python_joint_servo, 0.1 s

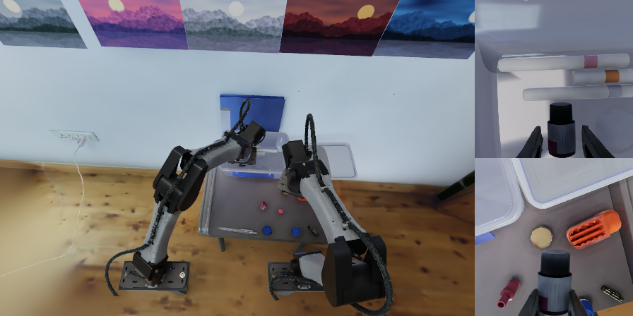R joints 10 73 51 -54 9 31, 254 -213 120, 28 -11 -95, -38 -93 0, 26. L joints -37 129 95 -36 -13 -31, 426 -45 31, 41 -3 -91, -7 -100 0, 39. Camera -116 -32 913, 52 1 -85, 1 -100 0
right.servo_j([0.168, 1.270, 0.897, -0.937, 0.158, 0.535])
right.gripper.move(0.026)
left.servo_j([-0.646, 2.250, 1.664, -0.632, -0.228, -0.538])
left.gripper.move(0.039)

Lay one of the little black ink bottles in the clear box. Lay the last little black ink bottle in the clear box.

right.gripper.move(0.021)
left.servo_j([-0.639, 2.211, 1.703, -0.787, -0.212, -0.544])
left.gripper.move(0.040)
